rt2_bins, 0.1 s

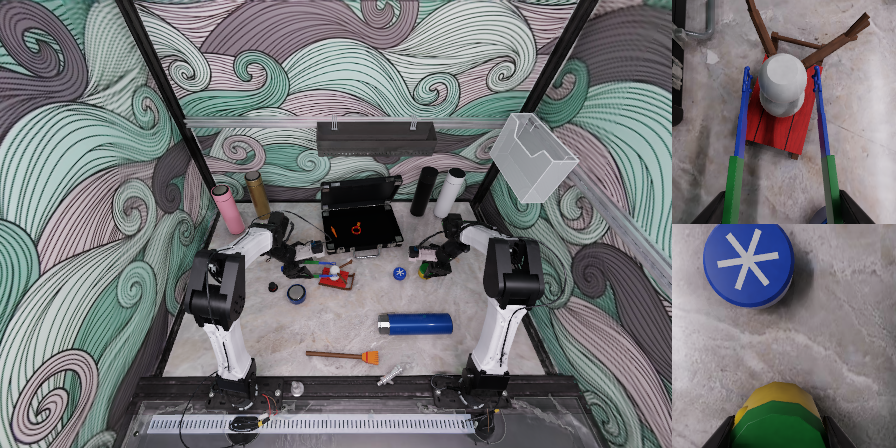R 377 -266 28, 2 34 -94, 100 -10 -1, 51. L 348 147 90, 3 -61 -79, -100 -4 0, 60. Camera -131 56 876, 65 0 -76, 0 -100 -1

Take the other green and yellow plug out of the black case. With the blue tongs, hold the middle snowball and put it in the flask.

0 128 128 128 129 127 128 71 127 128 129 129 129 128 104
